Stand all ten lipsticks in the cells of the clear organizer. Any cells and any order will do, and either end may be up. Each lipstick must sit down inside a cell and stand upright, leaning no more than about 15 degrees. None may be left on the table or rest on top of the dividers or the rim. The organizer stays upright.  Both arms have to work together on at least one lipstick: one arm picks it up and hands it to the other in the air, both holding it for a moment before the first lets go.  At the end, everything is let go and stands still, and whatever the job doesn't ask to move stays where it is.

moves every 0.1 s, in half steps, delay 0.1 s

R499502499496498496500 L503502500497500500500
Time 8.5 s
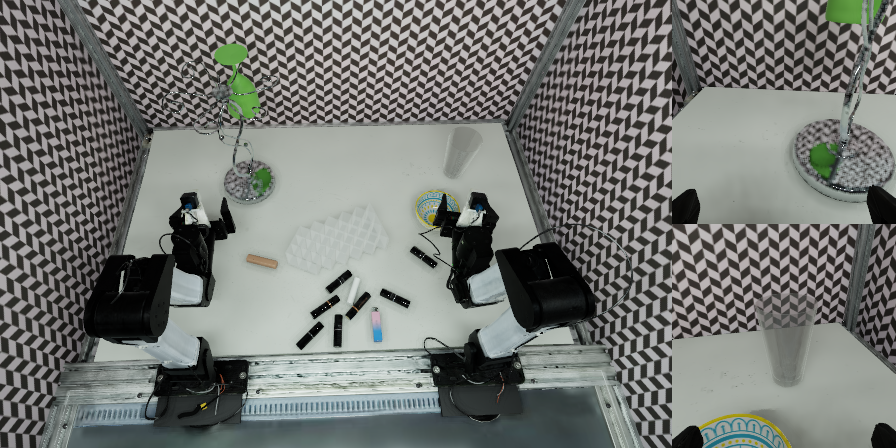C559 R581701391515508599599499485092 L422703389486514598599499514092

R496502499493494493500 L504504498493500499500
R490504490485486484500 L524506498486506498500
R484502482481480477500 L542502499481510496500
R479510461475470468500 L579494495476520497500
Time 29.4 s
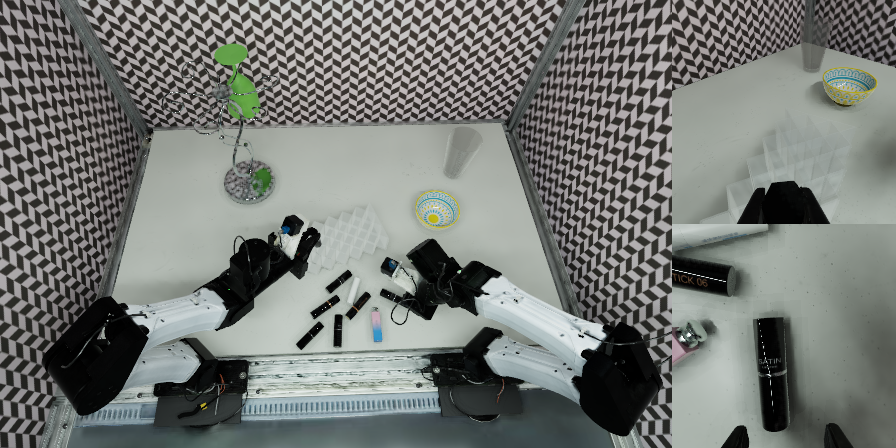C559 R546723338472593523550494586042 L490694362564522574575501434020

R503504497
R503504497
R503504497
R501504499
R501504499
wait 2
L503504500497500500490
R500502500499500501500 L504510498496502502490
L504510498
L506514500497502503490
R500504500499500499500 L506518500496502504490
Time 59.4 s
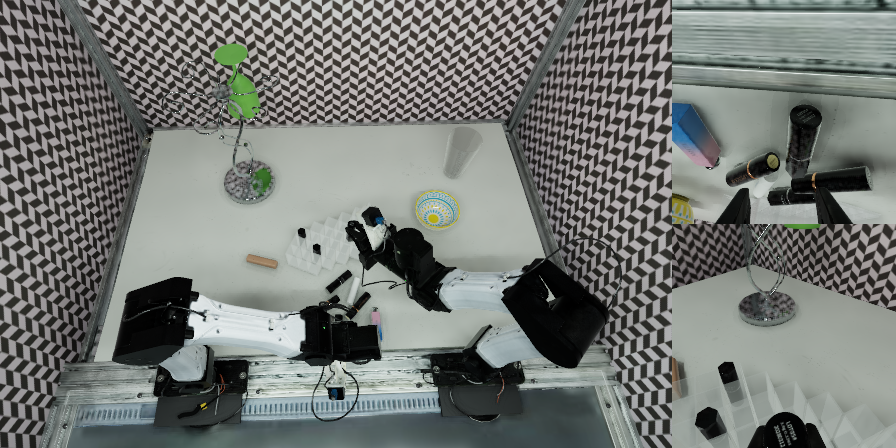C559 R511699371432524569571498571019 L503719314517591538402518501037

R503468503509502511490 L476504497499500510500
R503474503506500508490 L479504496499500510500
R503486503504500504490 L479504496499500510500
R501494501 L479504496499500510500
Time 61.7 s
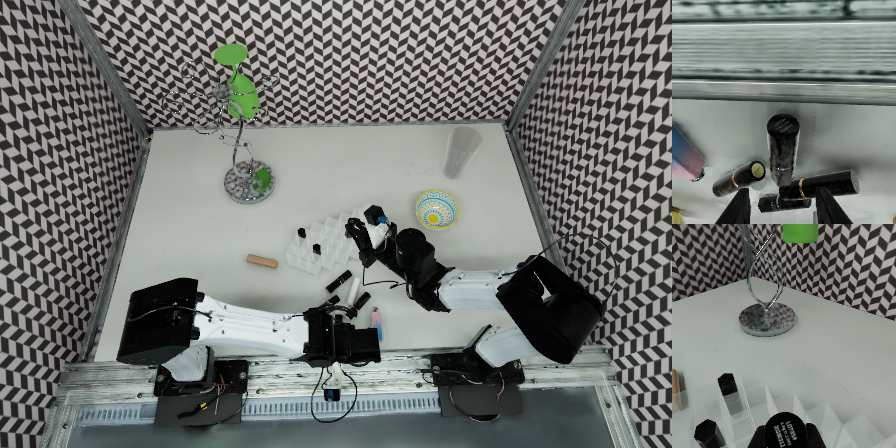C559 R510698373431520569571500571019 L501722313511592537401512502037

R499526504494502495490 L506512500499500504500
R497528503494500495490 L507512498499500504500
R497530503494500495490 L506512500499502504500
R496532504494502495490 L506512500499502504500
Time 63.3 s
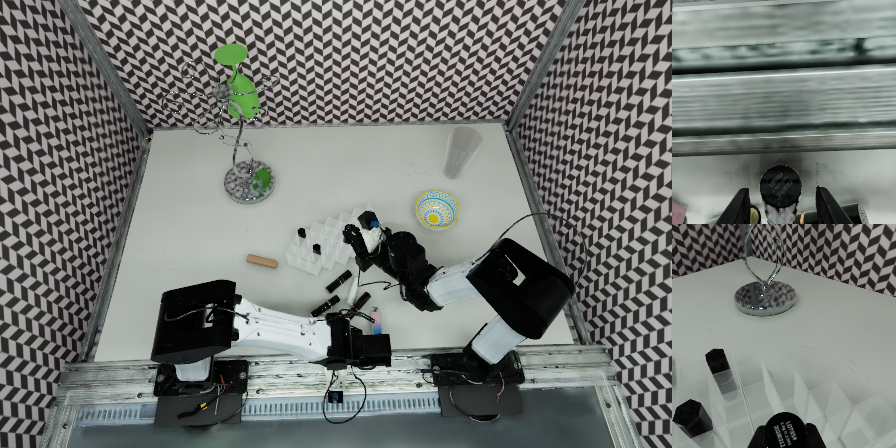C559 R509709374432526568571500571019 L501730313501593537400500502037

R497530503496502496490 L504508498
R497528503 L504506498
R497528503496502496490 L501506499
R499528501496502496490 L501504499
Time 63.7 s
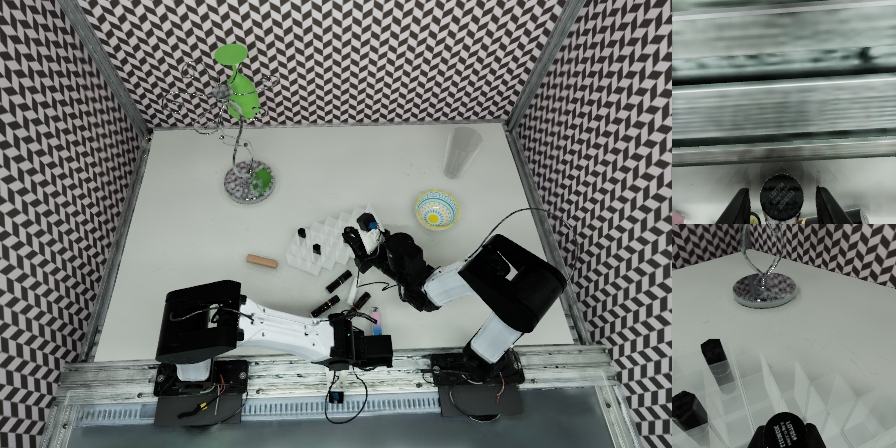C559 R509712374432528568571500571019 L502731313500593537400500502037

R499526501 L501504499
R500522503 L501504499
R500520503 L501504499
R501516501 L501504499
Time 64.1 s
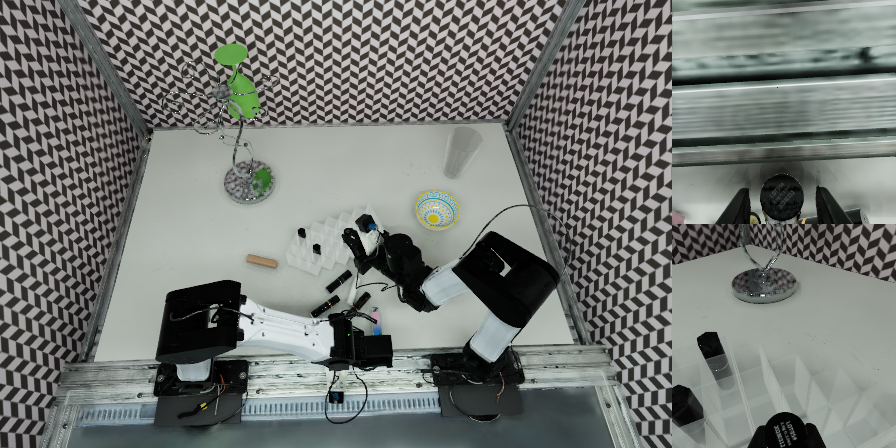C559 R509713374432528568571500571019 L502731313500593537400500502037

R500514500 L501504499
R500516500
R500518500
R501518501
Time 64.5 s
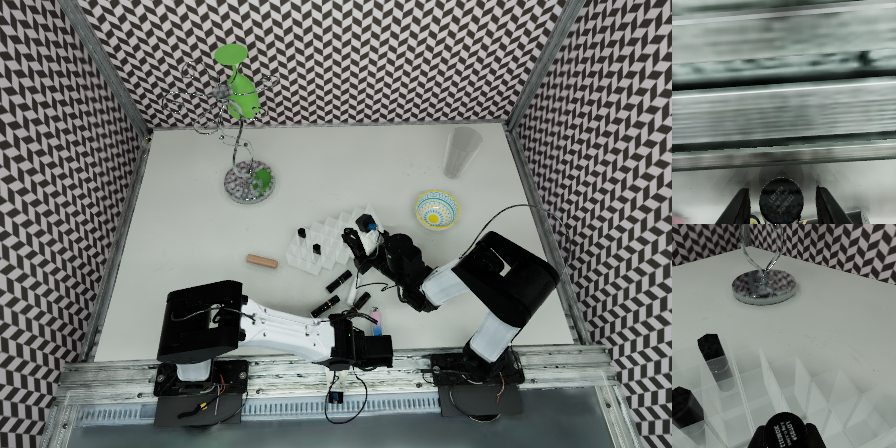C559 R509713374432528568571500571019 L502731313500593537400499503037

R501518501
R501518501
R500518500
R500518500
R500518500
R500518500
R500518500
R501514501
R501512501
R501512501
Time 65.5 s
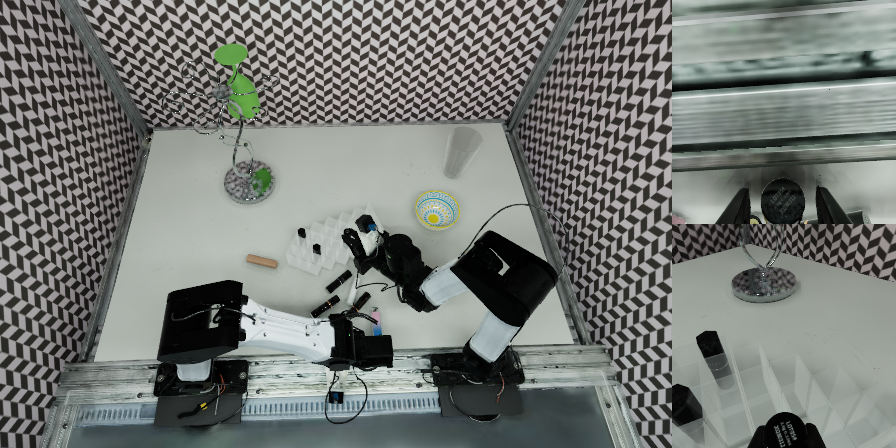C559 R509713374432528568571500571019 L502731313500593537400499503037

R501512501
R501512501
R501512501
R501510501
R501504501
hold
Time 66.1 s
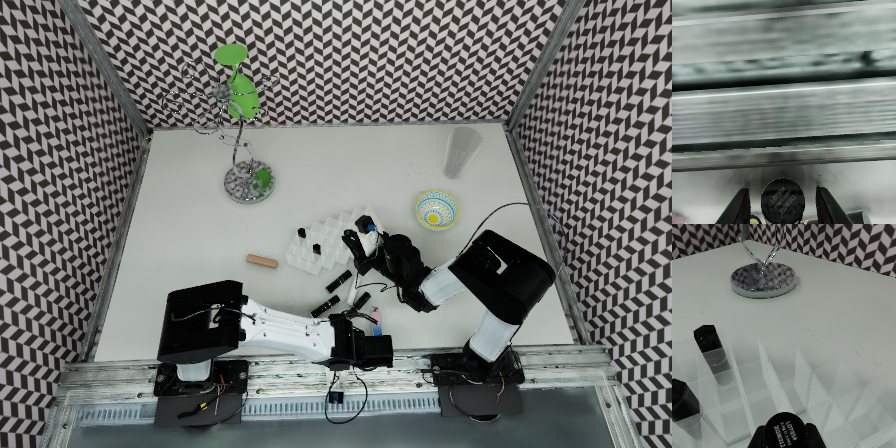C559 R509715374433530568571500571019 L502731313500593537400499503037

hold
hold
R501500501500500500514 L500500500501500501473
R500500503500500500511 L500500500501500501473
R499500501500500500508 L500500500500500500486
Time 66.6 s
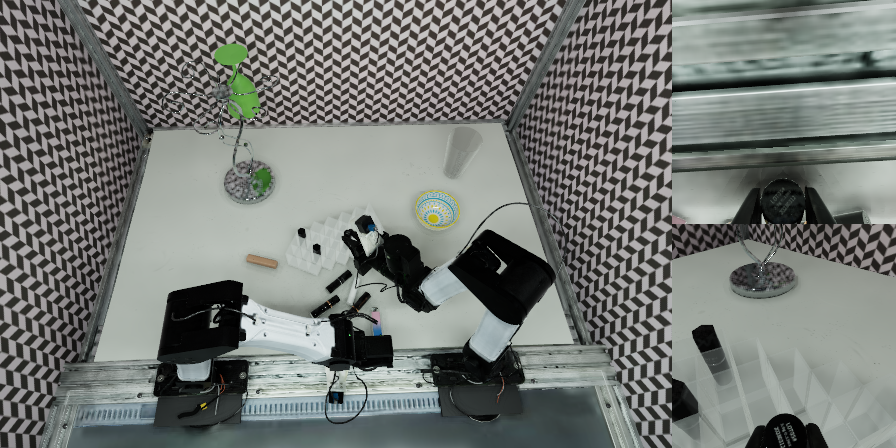C559 R509715374433530568571500570030 L502731313500593537400499503020

L500500500500500500491
L499500499500500500491
L499500499500500500491
L501492499500496494490
L504486498500492489490
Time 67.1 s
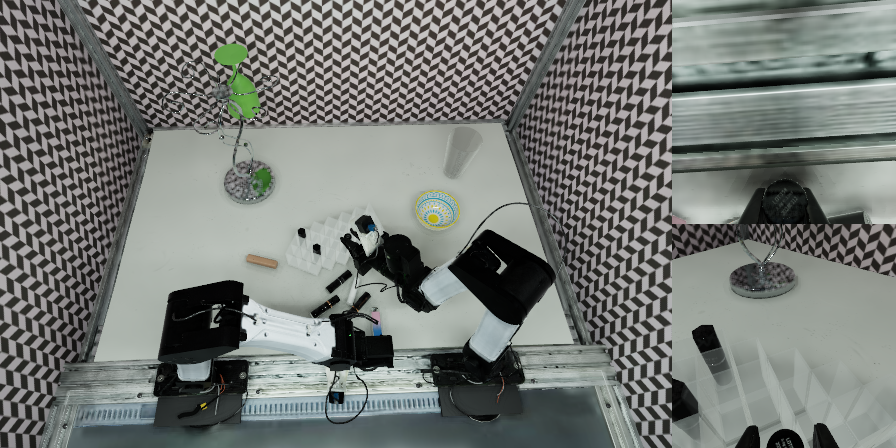C559 R509715374433530568571500570030 L502731313500593537400499503019

L509472503498482473490
L513456507496472458490
L509436517492460441490
L506424525489450430490
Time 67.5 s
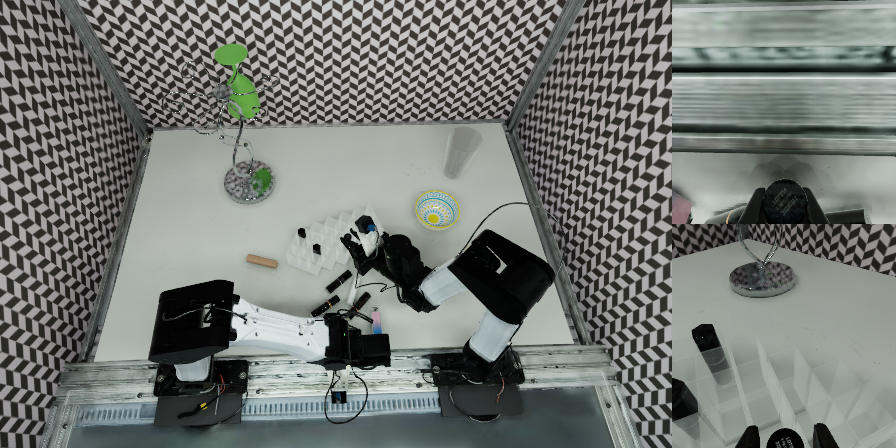C559 R509715374433530568571500570030 L503727313510593536401513495019

L498422540486440421490
L494424544485434417490
L492426547482432414490
L492424550482432411490
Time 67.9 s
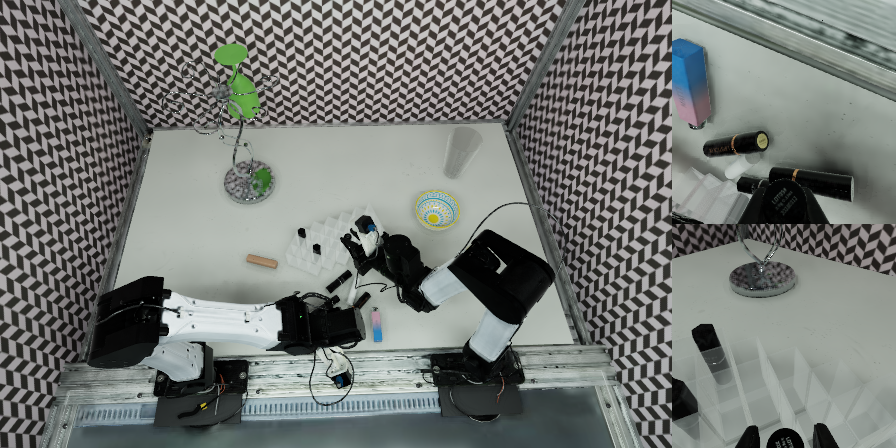C559 R509715374433530568571500570030 L499716319532587537417545466019

L489424553480434407490
L486424553480434404490
R500492500 L485424554478436403490
R501484499503500500500 L486422556480438402490
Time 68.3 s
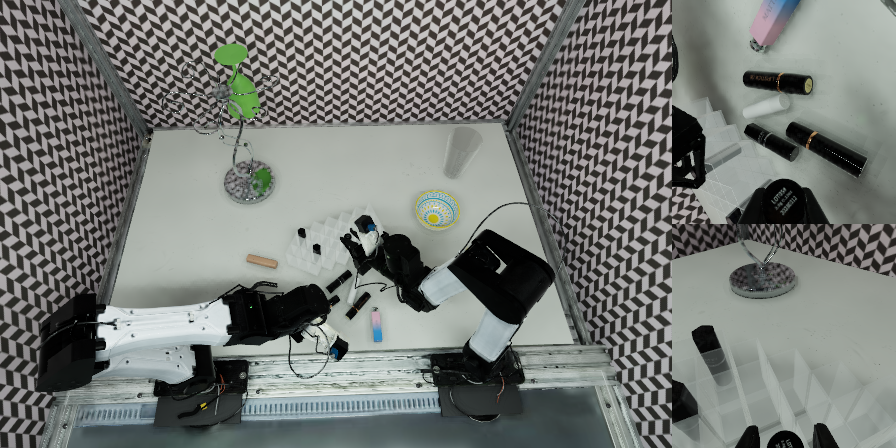C559 R509715374433530568571500570030 L494708327551573545457567440020

R504470496507498496500 L488422560478440400490
R507456490511498488500 L485420563480440399490
R508454480513494477500 L482420566480442396490
R506464473514492467500 L480418569480442393490
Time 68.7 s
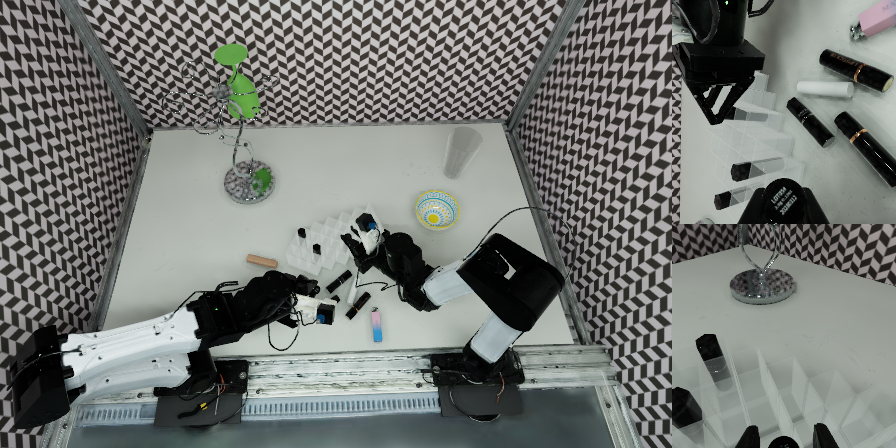C559 R510709374433527569571496570030 L488702336561555557507568427020

R501492458510484449500 L476418573480444393490
R497514448508480433500 L471416577480446393490
R498522432506472421504 L466420578481450397490
R499524422508466412500 L463426575484454400490
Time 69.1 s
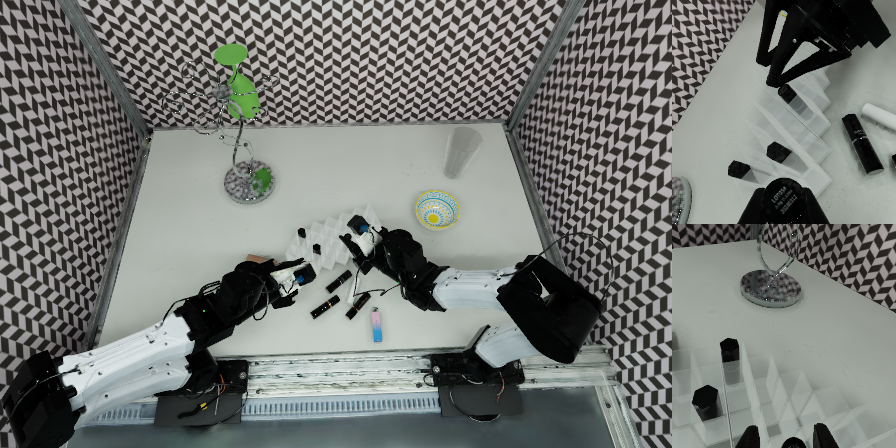C559 R507703368434536565561476575031 L482696348559537571555546430020

R511534415505462404505 L465438563487462411490
R518546410505458398500 L468450555490470420490
R532564410501454394500 L474462542494478434490
R542572411498452391500 L478470535495484444490
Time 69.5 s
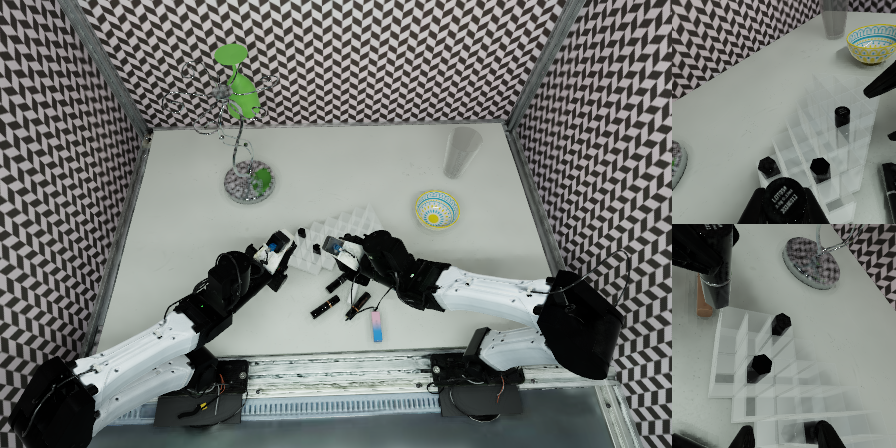C559 R503703356440559555530453583035 L476695358553528580579517442020

R555574415496450390500 L488480522497490459490
R561576417495448391500 L495488514500494470490
R572574420494448390500 L499482507505498480490
R578564422492446391500 L499476504508498483490
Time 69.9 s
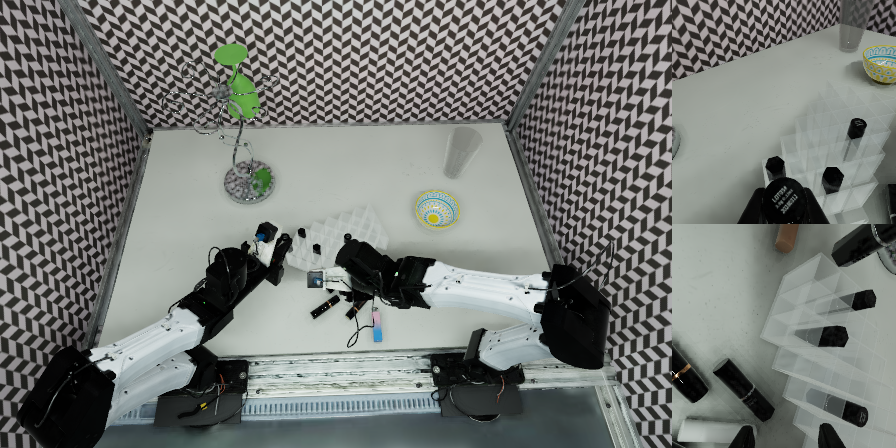C559 R505710346462582542486450585035 L474698360552528580583504444020

R576550431491446398500 L497468503511498485490
R573538437493448405500 L497468503511498485490
R569532447492454415500 L497470503512498487490
R562528454492458424500 L497470503512498487490
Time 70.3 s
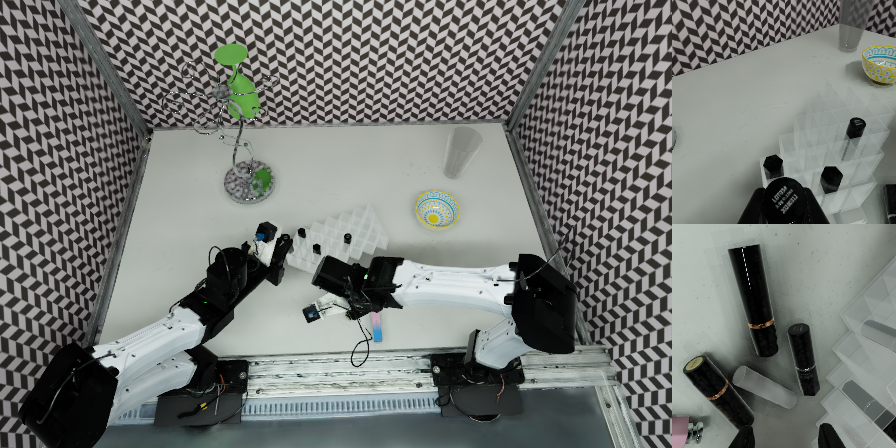C559 R509715337489593534448465578035 L475697360553527580583503444020

R554526466491466437500 L497470503511498488490
R546526472493472446500 L496474502511498488490
R539524479493480458500 L496474502511498488490
R533520482493486466500 L496474502511498488490
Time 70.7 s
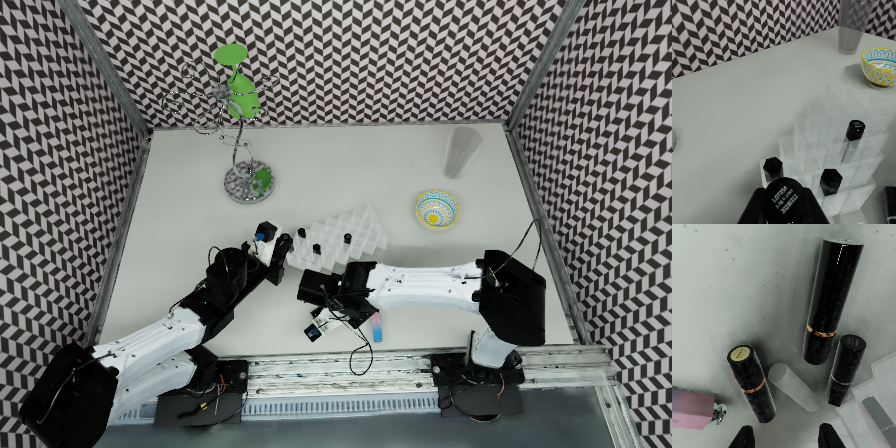C559 R510720334504595531433480571035 L475697360553527581583503444020

R532512486495490473500 L497474503511498488490
R531502488495492479500 L497472503510498490490
R531498488495492482500 L497474503510498490490
R531498488497492483500 L496474502508498488490
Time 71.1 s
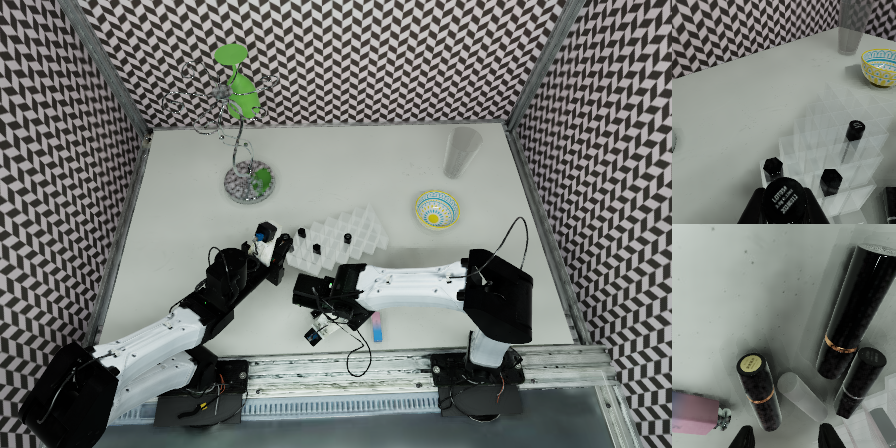C559 R510721334508595531431483570035 L475697360553526581583503444020

R531498488497494483500 L496474502510498490490
R531500488497494483500 L496474502510498490490
R532500486497494483500 L496474502510498490490
R532500486497494483500 L496474502510498490490
R532500486497494483500 L496474502510498490490
R531500488497494483500 L497476503510498490490
R532500489497494483500 L497480503508498491490
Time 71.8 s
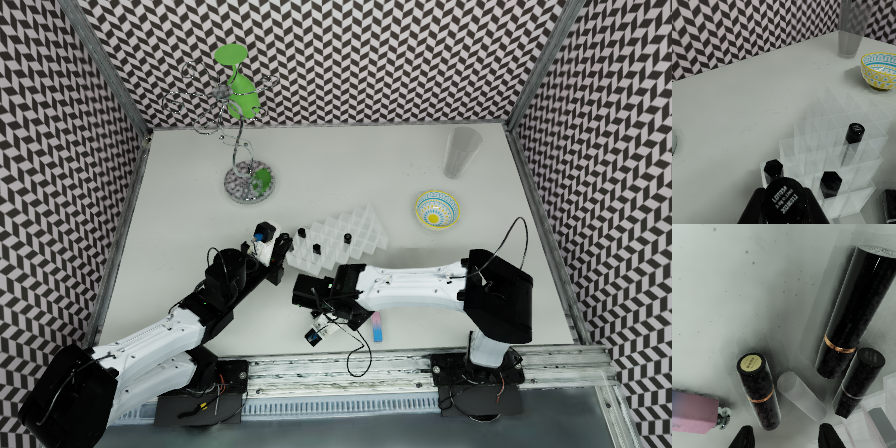C559 R510721334508595531430483570035 L474696360553523581583502445020

R529500489495496485500 L499486501505498494490
R528500491497496486500 L499492501
R525500491497496486500 L499494501
R525500491497496486500 L499496501
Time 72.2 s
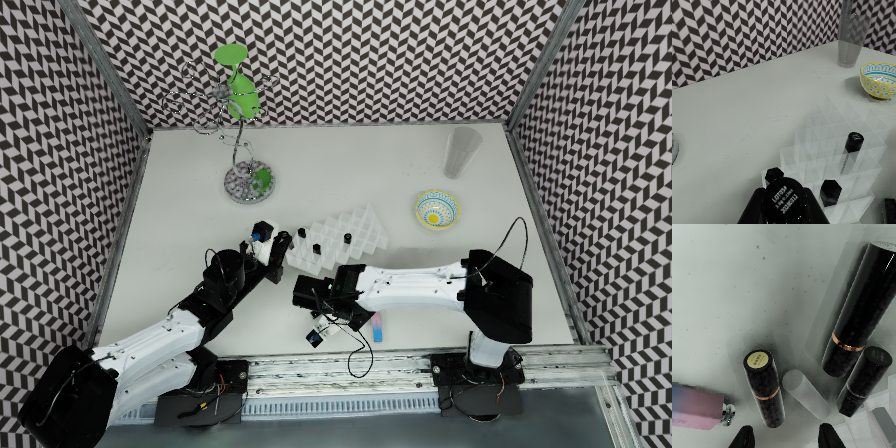C559 R511721334509595531430484569035 L474694361553521582584502445020

R525500491495496487500 L499496501
R524500492495496487500
R524500492497496489500
R524500492497496489500
R524500492497496489500
R524500492497496489500
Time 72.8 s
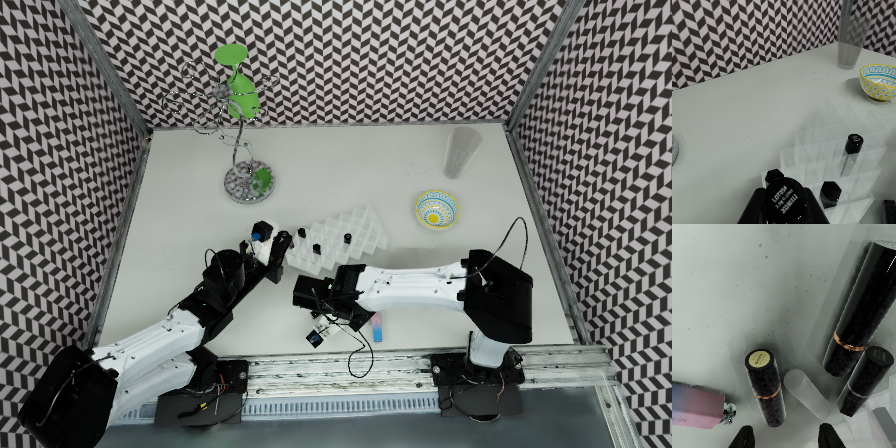C559 R511721333509595531429485569035 L474694361553521582584502445020

R524500492497496489500
R524500492497496489500
R521500492497498489500
R517500494497498492500
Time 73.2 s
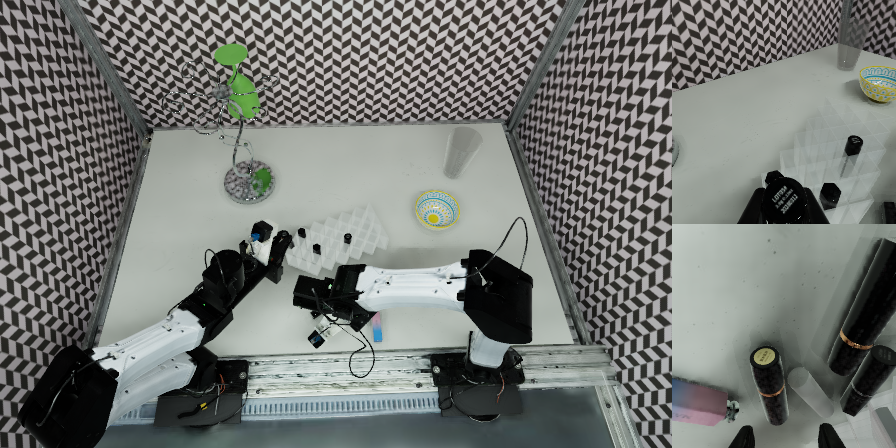C559 R512721333512595530428487569035 L474694361553520582584501445020

R513500495498498493500
R507500496
R506500497
R503500497
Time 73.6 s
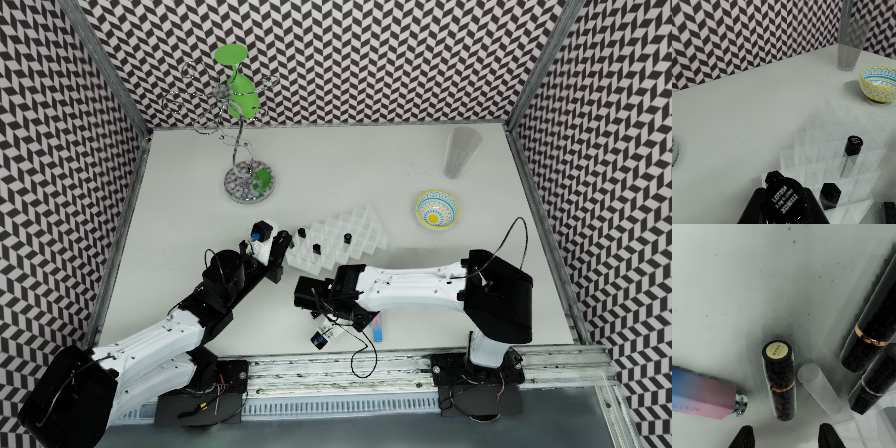C559 R513721333513595530428489568035 L474694361553520582584501445020

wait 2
R501500499500500500500 L500506500499500501490
R500502500 L503512500497500503490
L504516501494500503490
R500504500 L504518504494500503490
R499508499499500499500 L503518506497500506490
R497510497497498497500 L503516506499502507490
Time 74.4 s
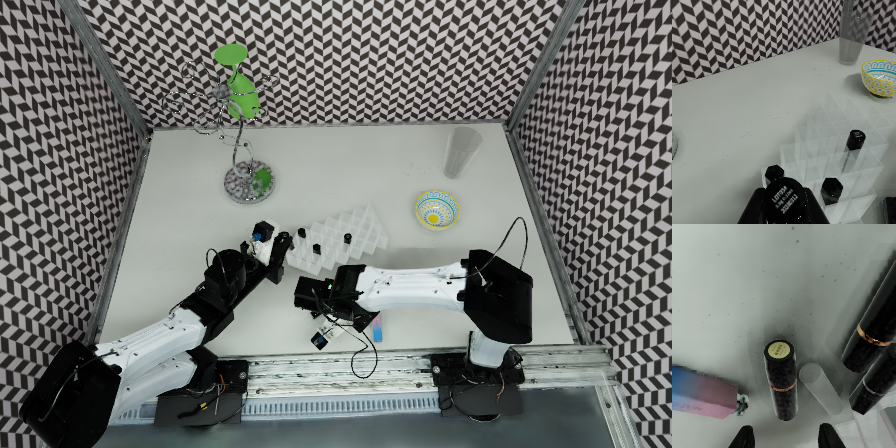C559 R513721333514595530428489568035 L474696361553523582584501445020

R496512496 L504514504499502507490
R496514496498498496500 L504514504499502507490
R494514495498498496500 L506514503497502506490
R493514496 L506514503497502503490
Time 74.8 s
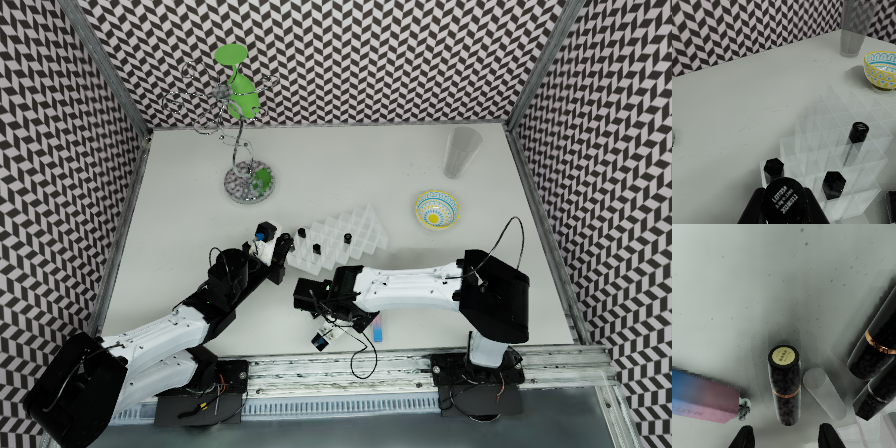C559 R514723332516594529427492567035 L475699362552526581584501445020

R491512497498498496500 L506514503497502503490
R490512499 L506514503497502503490
R490512499498498496500 L504514501496502504490
R491514497 L504516501
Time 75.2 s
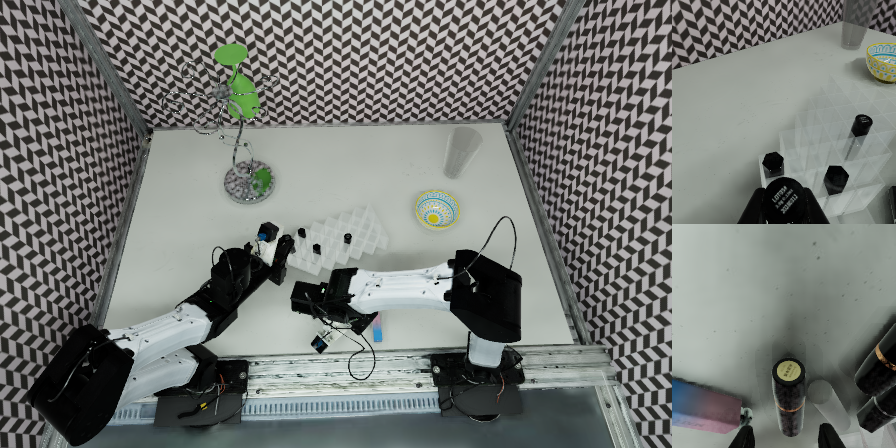C559 R513725332518594528426494567035 L475701362552528580584501445020

R490514499498498496500 L504516504497502503490
R490514499498498496500 L506520505496502504490
R490514499498498496500 L506518505
R491514497498496496500 L506516505
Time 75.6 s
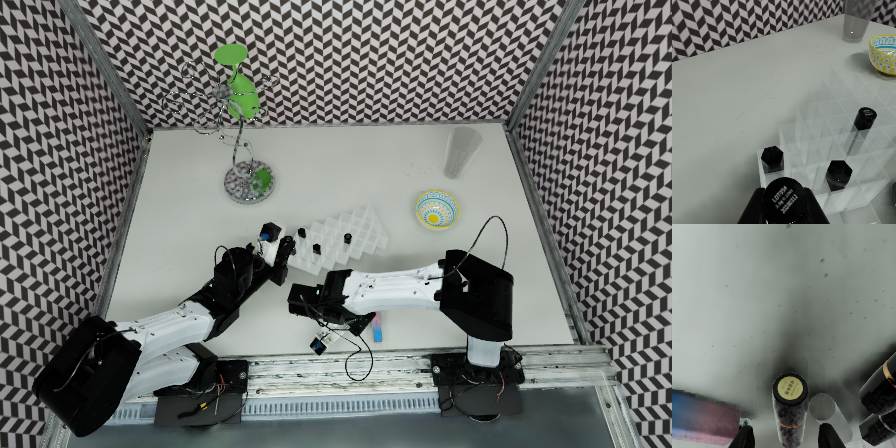C559 R513727332520594528425496566035 L475704362552531580584501445020

R494514497498496496500 L506514505497500503490
R493512499498498496500 L504514504
R492512500498498496500 L503514506497500503490
R490512499 L499516507497498503490
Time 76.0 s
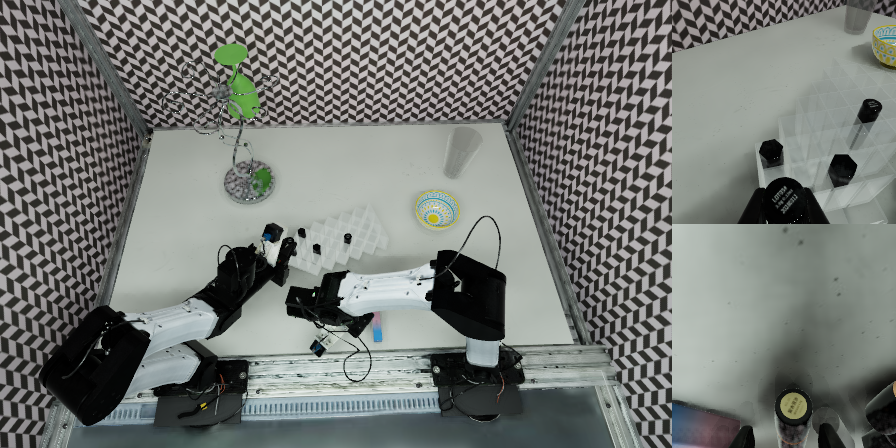C559 R512729331522593528424499566035 L476707363551533579584501445020

R494514497498498496500 L500516506497498503490
R496512499 L500514506497498503490
R494512500498498496500 L503516503497500503490
R496510502 L507516501496502502490
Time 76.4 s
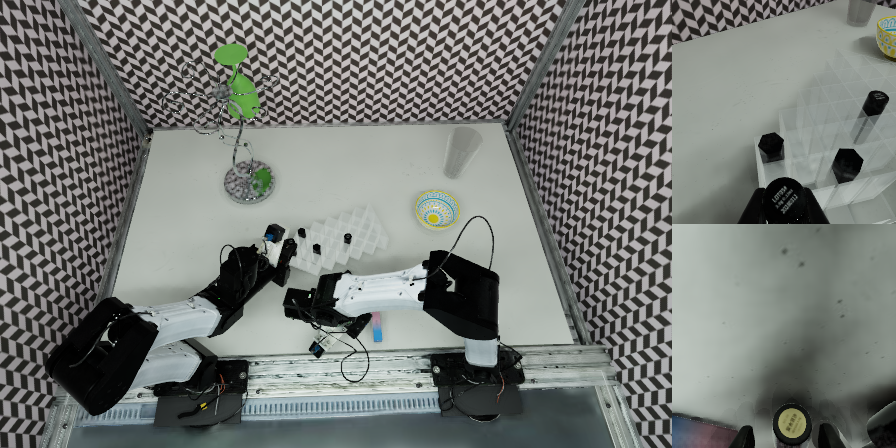C559 R512730331524593527424501565035 L476709363551535579584502446020

R496508502 L507512501
R497506500 L506512500496504502490
R496508502 L506512500
R497508503499502499500 L506516500497502503490
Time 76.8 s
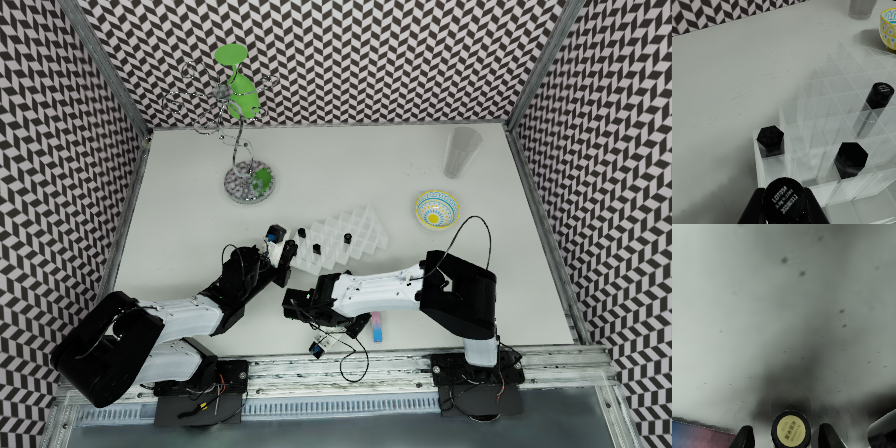C559 R512731331525593527424501565035 L476711363550537578584501446020

R496508502 L506518500
R496506502 L501518501496500504490
R496504502 L497516506496498504490
R499504501 L500512503
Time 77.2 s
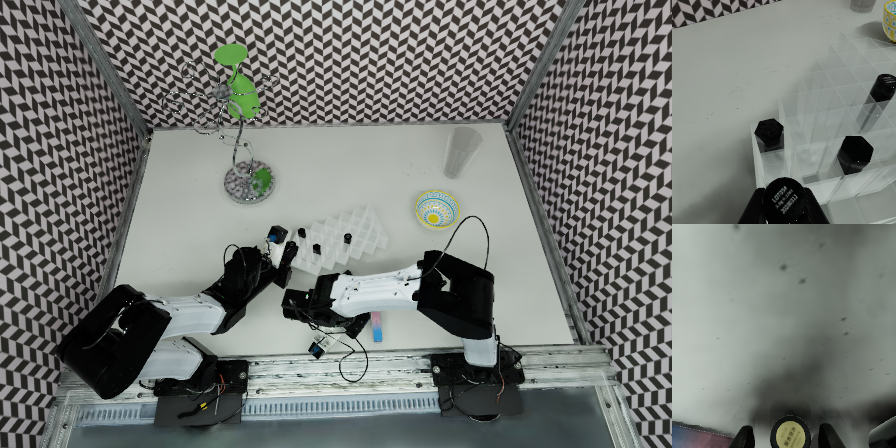C559 R512731331525593527424502565035 L476713364550539578584502446020

R499504501 L504508501499502501490
R499504501 L504502501
R499504501 L504502501
R499504501 L504502501
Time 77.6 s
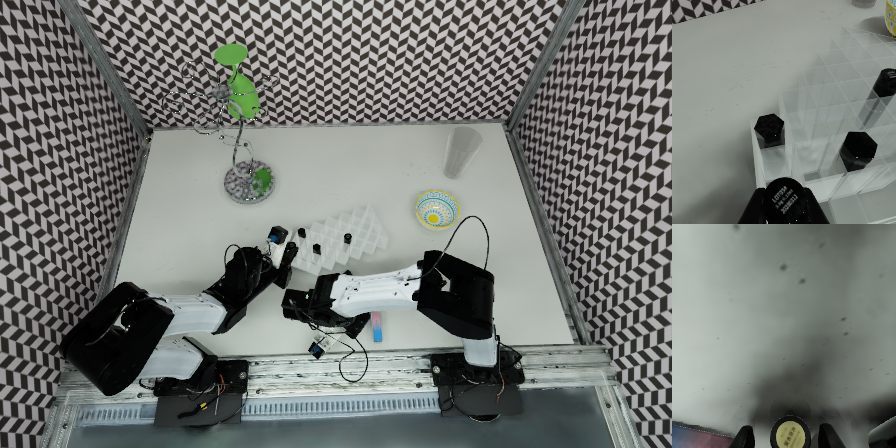C559 R512731331525593527424502565035 L476714364549539578584502446020

R499504501 L503502500
R497502500 L503504500
R496502502 L503504500
L503504500
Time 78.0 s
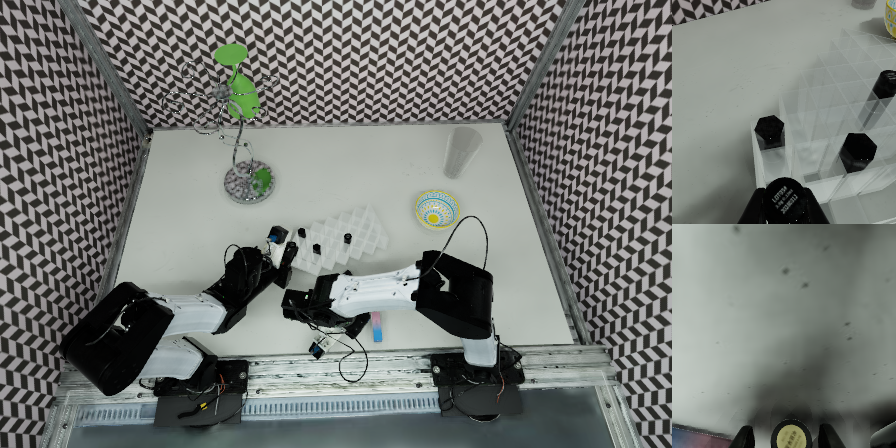C559 R512732331526593527424502565035 L476714364549539578584502446020

L503504500
L503504500
L503504500
hold
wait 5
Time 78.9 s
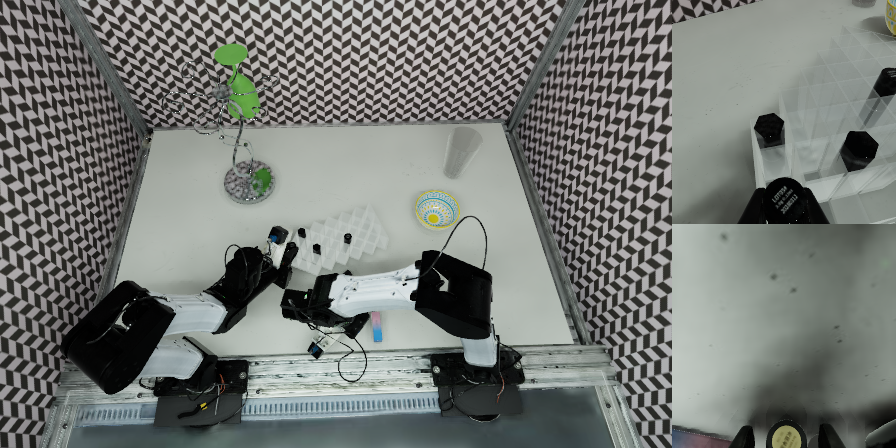C559 R511732331525593527424502565035 L476714364549540577584502446020

hold
R500500500501498499474 L501500501500500500514
R500500500501498499474 L501500501500500500511
R501500499500500500486 L500500500500500500508
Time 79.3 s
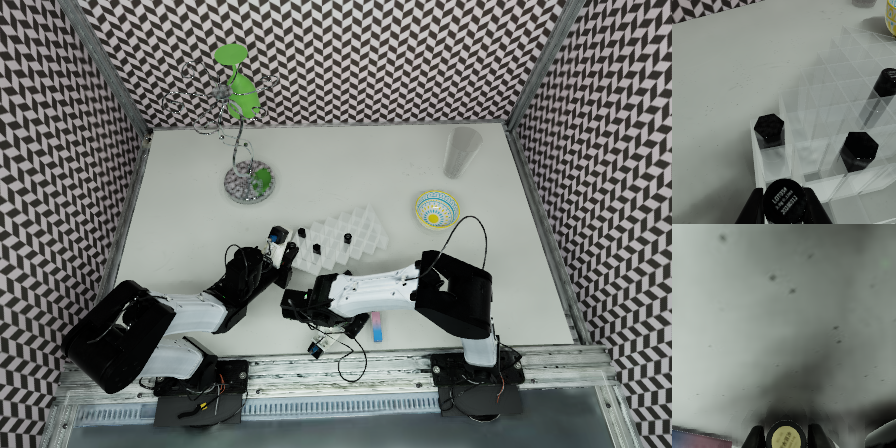C559 R511732331525593527424502565018 L476714364549539577584502446031

R503500500500500500492
R503500500500500500492
R501500499500500500492
R499492499500502506490 L500490500
R494484500502504513490 L500482500503500497500
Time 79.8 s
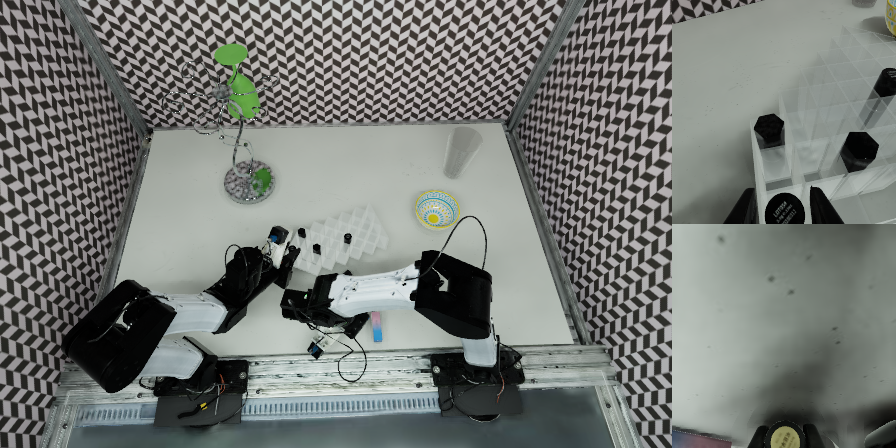C559 R511732331525593527424502565019 L476714364549539577584502446030

R486468503502512530490 L499466499506500497500
R478450506503518547490 L497454497507500496500
R475426515504530566490 L494456495501500499500
R468414525504538578490 L494464495496500502500
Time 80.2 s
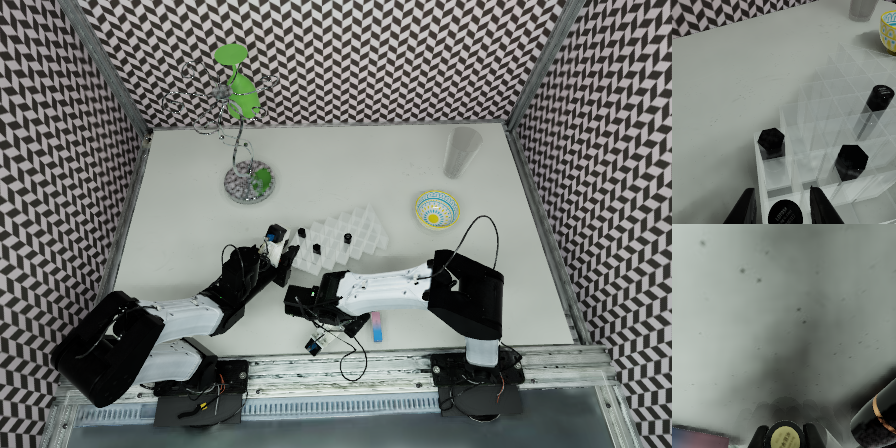C559 R509727332512596527429489569018 L476708363551534579584502446030

R470408538503546588490 L491486495482500510500
R469408545502548592490 L487506493469498518500
R473406552500550596490 L480516489457496525500
R471400558502550600490 L473520483450496530500
